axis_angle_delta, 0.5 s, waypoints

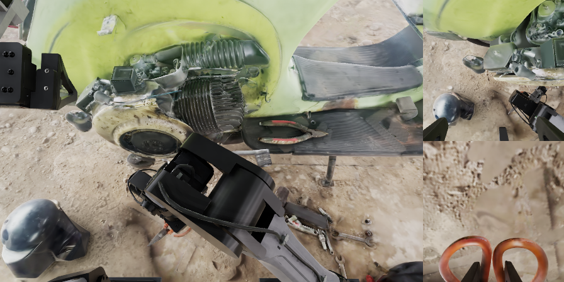R 193 97 55, -1 -5 -100, -72 -69 4, 26. L 272 255 516, 49 1 -87, 1 -100 -1, 92. Camera 47 2 755, 52 0 -86, 1 -100 1

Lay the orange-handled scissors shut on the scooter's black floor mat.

right position: -0.2 0.6 1.3; rotation: 0.48 -0.46 0.74 2.2; gripper: 2.1
left position: 0.0 0.0 0.0
